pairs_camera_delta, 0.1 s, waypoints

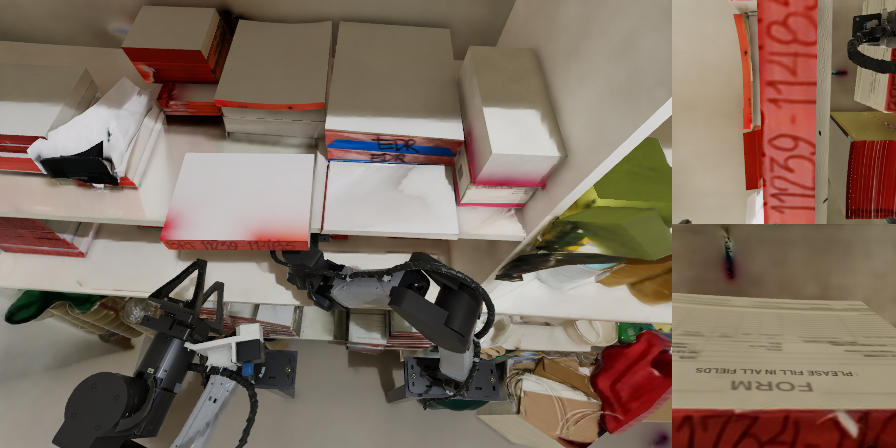R -58 -53 796, 6 -87 49, 100 5 -4, 77. L -181 78 501, 28 -83 47, -1 49 87, 82. Camera 887, 1 -48 -87

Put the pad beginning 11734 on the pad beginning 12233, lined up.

R: position x=+6 y=+21 z=-12 rotation rx=-0.1 ry=-0.3 rz=-0.7 grip=+1 | L: position x=+2 y=-20 z=+12 rotation rx=+0.1 ry=+0.0 rz=-0.1 grip=+1
